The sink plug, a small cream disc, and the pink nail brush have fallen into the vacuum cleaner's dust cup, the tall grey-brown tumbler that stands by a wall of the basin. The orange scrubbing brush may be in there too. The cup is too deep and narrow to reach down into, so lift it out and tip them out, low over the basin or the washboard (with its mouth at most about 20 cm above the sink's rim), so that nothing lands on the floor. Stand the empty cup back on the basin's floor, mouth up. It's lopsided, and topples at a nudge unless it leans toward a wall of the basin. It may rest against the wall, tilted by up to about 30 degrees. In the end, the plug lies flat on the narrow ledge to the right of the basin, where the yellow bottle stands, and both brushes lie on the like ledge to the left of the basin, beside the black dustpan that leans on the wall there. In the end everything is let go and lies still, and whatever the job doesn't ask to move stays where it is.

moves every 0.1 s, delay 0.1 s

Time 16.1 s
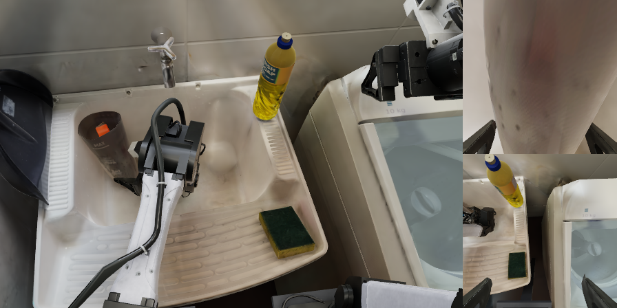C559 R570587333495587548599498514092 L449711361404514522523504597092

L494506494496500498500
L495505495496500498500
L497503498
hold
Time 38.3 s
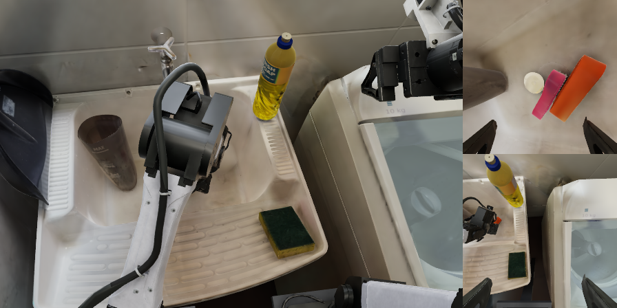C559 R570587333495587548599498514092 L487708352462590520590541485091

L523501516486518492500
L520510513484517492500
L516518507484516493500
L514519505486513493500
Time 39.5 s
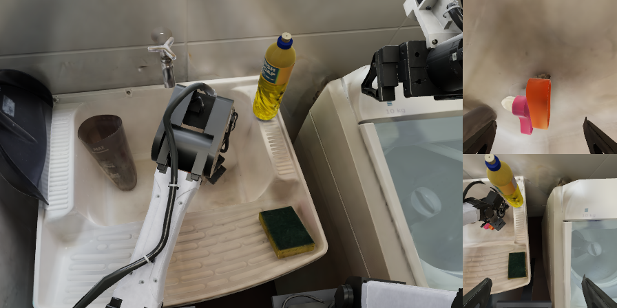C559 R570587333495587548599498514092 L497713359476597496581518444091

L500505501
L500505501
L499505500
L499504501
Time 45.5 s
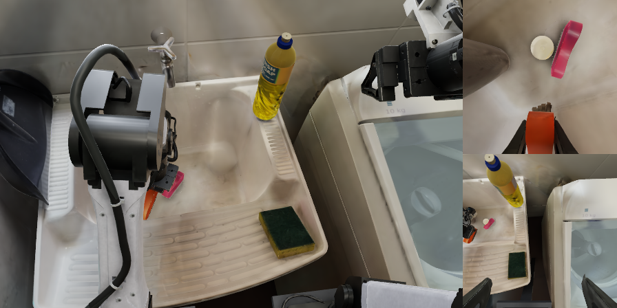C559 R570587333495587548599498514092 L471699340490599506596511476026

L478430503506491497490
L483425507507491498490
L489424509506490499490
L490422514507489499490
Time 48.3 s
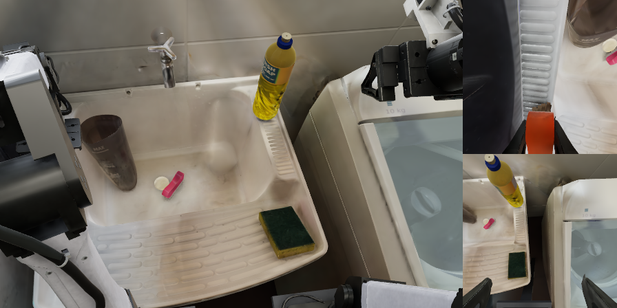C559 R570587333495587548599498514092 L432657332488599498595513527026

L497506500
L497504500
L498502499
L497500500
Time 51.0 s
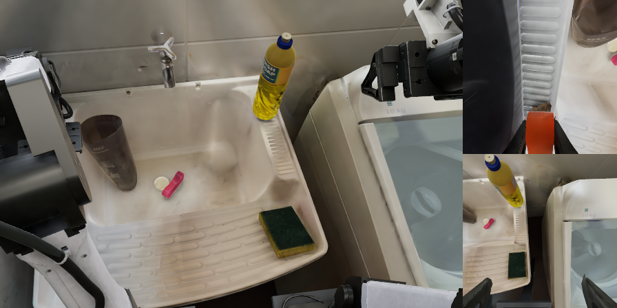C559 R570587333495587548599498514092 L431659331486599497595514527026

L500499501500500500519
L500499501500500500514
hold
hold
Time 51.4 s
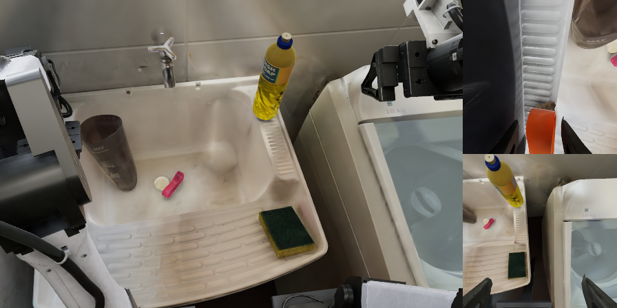C559 R570587333495587548599498514092 L431659332486599497595514527043

hold
hold
L501499499
L501494499
L501490499
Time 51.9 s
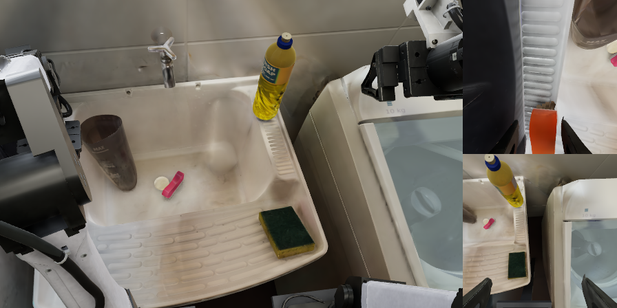C559 R570587333495587548599498514092 L431659332486599497595514527043

L501481500
L501474500
L503467503
L505462506504501502500
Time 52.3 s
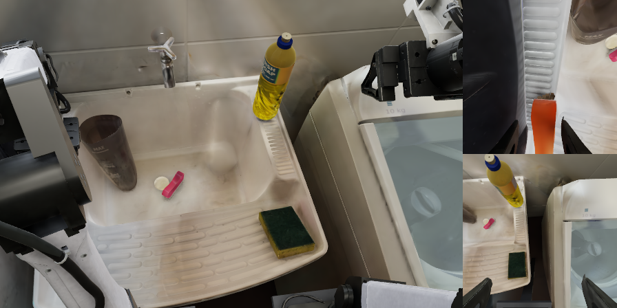C559 R570587333495587548599498514092 L431655331487599494595514527043

L510467509505503502500
L515474513507504502500
L526488516507508502500
L535498517507510501500
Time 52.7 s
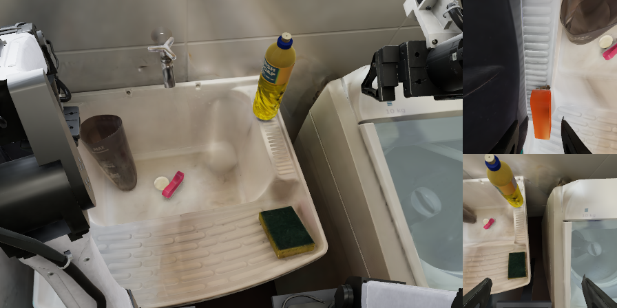C559 R570587333495587548599498514092 L433649333486599496596514524043

L529500511506508500500
L530509504504508499500
L531516503505510499500
L535520502505512498500
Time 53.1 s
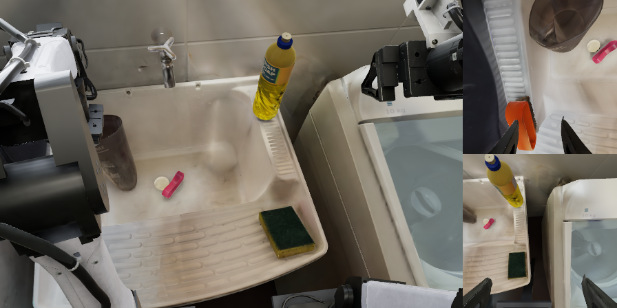C559 R570587333495587548599498514092 L442652339484599503598515515043

L536525499504513498500
L533527497504513497500
L530530494504513497500
L523520494503510497500
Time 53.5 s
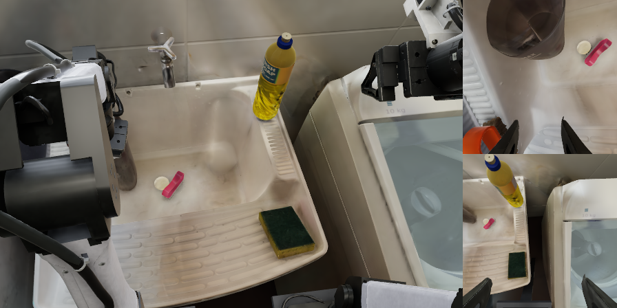C559 R570587333495587548599498514092 L450663340485598510599515503043

L523523493501510496500
L522528496502510497500
L526538494501512496500
L523534488498510496500
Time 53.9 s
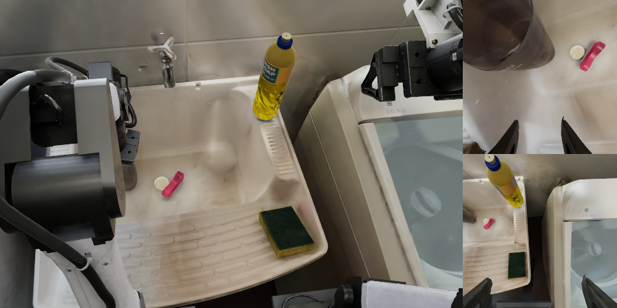C559 R570587333495587548599498514092 L455670342486598517599515494043

L524535489497510496500
L525536497499511496500
L528542499499513496500
L523533493497511496500
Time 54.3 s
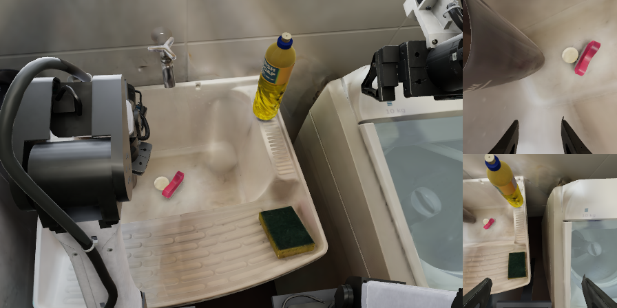C559 R570587333495587548599498514092 L460680344488597520598515485043

L524530495497511497500
L526530503499511497500
L531536507499513498500
L524526505499510497500
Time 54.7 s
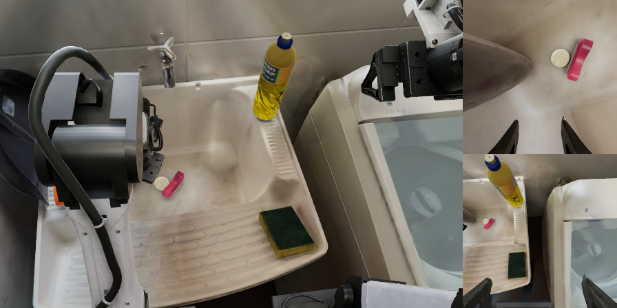C559 R570587333495587548599498514092 L466691345491598519596514474043

L523522510501510498500
L525523515503511498500
L528528515502512499500
L523522507500510499500
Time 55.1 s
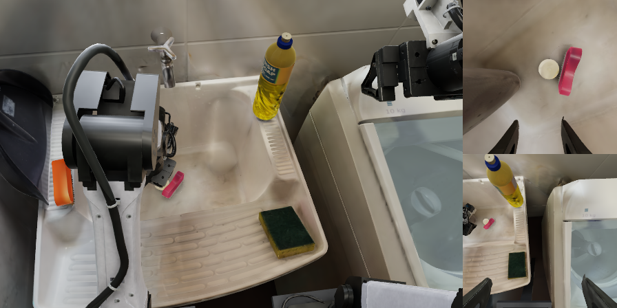C559 R570587333495587548599498514092 L472700349493597521592515465043

L519518505500508499500
L516514507502507499500
L517515507502507499500
L516514503500506499500
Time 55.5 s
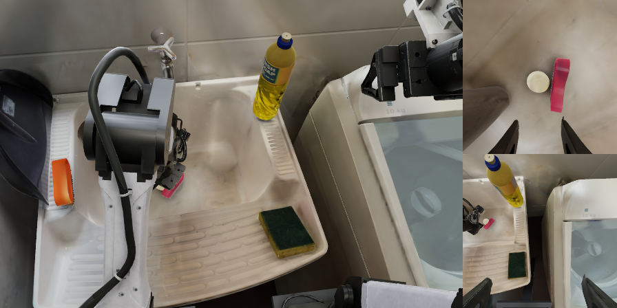C559 R570587333495587548599498514092 L477707351494597522589515458043

L513512502500505499500
L511508502501504499500
L510507502501504499500
L510507502500504499500
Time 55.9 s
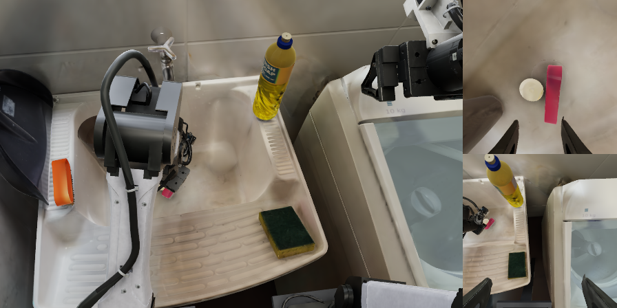C559 R570587333495587548599498514092 L480711352494597522588516454043

L510508502500504499500
L510508501500504499500
L510507500500503499500
L508504500
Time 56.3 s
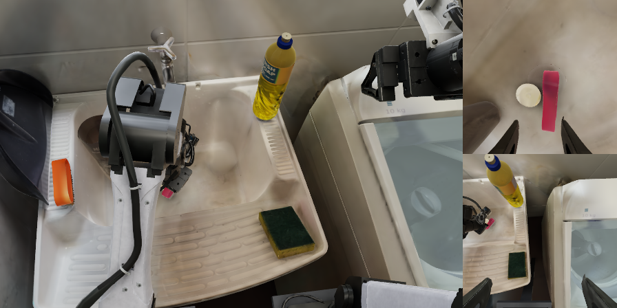C559 R570587333495587548599498514092 L481713353495597522586516452043

L507502500
L506501500
L506501500
L506501499
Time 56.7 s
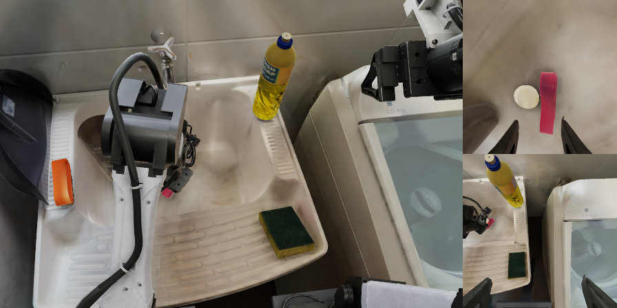C559 R570587333495587548599498514092 L482713353495597522586516452043

L505501499
L503501498
L502501497
L502501498
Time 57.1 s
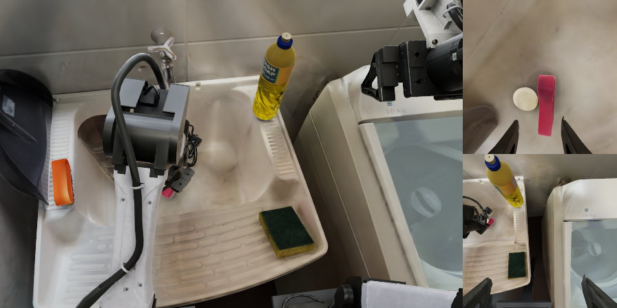C559 R570587333495587548599498514092 L483713353495597523586516451043

L501501497
L501501497
L500501497
L500501497
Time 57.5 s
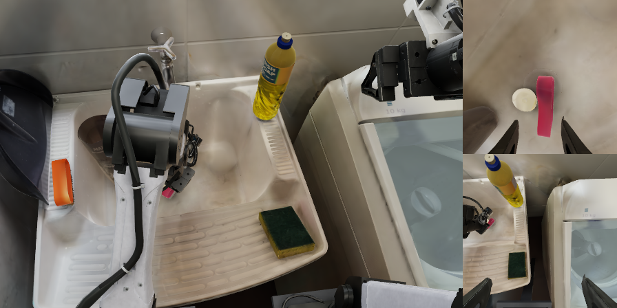C559 R570587333495587548599498514092 L483713353496597523586515451043

L500501497
L500501497
L500501498
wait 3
L501505500
L503510502
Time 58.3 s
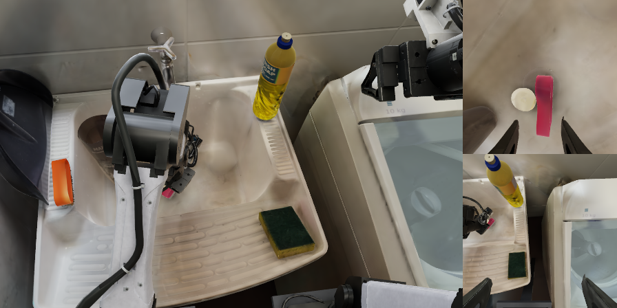C559 R570587333495587548599498514092 L483714353496597523586515451043

L504515504
L503513508
L502508514503499500500
L501504516504499500500
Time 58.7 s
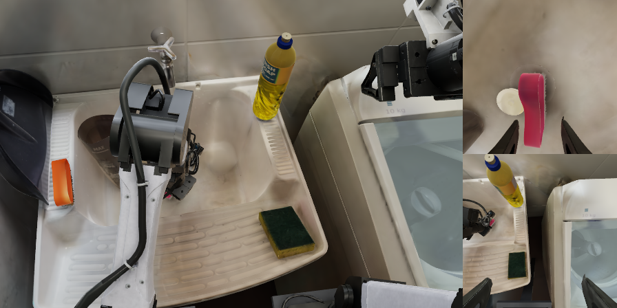C559 R570587333495587548599498514092 L484720350496598519585514449043

L501503516504499500500
L500504514503499500500
L500504513503499500500
L500504513503499500500
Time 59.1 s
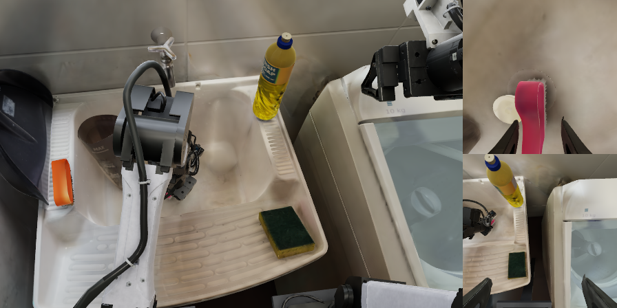C559 R570587333495587548599498514092 L484723351496598520585514449043

L500502513503499500500
L500499513503499500500
L500497513504499500500
L500496513504499500500
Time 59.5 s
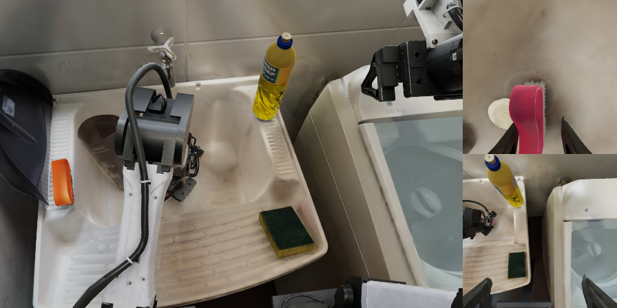C559 R570587333495587548599498514092 L484724351496598520585514449043

L500496512503499500500
L499496510
L499497509
L499498505
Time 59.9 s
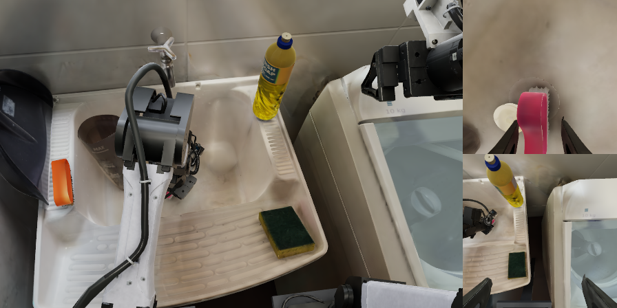C559 R570587333495587548599498514092 L485724353496597522585515449043

L499499502
hold
L499499500500499500463
L499499501500499500463
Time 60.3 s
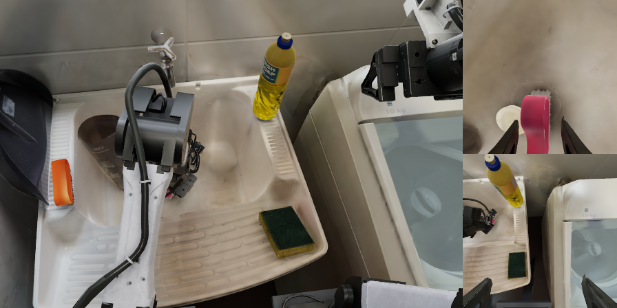C559 R570587333495587548599498514092 L485724354496597523585515450032

L499500500500499500485
L499499501500499500485
L499500500500500500485
hold
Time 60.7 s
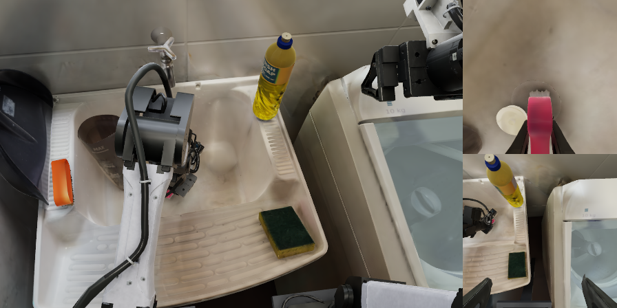C559 R570587333495587548599498514092 L485724354496597523585515450022

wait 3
L500491499
L499482499
L495470498
L491458501502501501490
L482447504504500502490
L472444502505500502490
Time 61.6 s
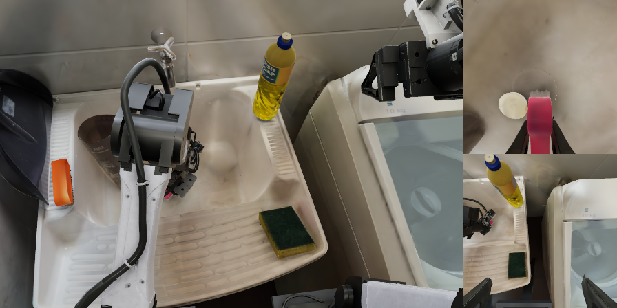C559 R570587333495587548599498514092 L484717352496598520585514450022

L465443494502498502490
L464442488500497501490
L468440486497494499490
L473439486496492498490
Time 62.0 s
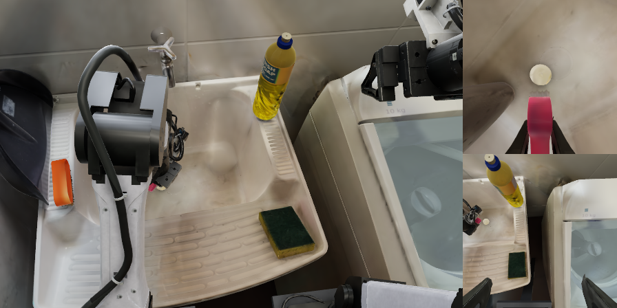C559 R570587333495587548599498514092 L473701349494598518588514454022

L479437490495489496490
L484435497495486495490
L486432511497482495490
L488430520499479496490
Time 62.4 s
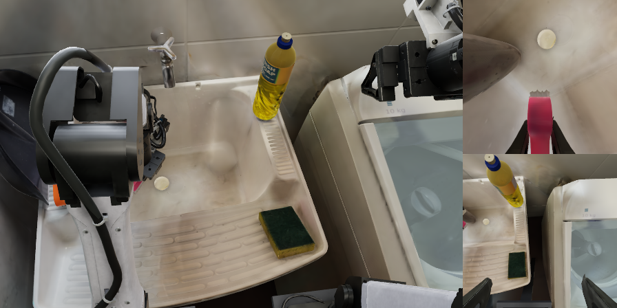C559 R570587333495587548599498514092 L466683341495600501593505463022

L486431524501477499490
L484434526503476501490
L478441525508475505490
L472449522510475508490
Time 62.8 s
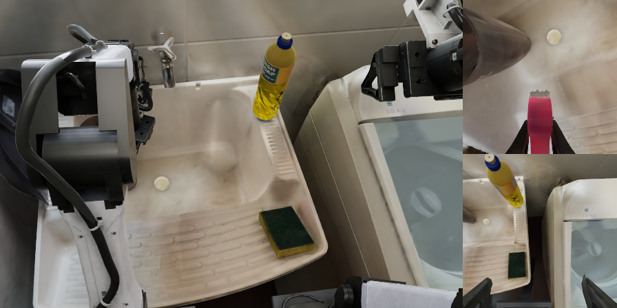C559 R570587333495587548599498514092 L462663347497600495599502483022

L466461511511477511490
L460465507514478513490
L455469502515481514490
L453474496515483514490
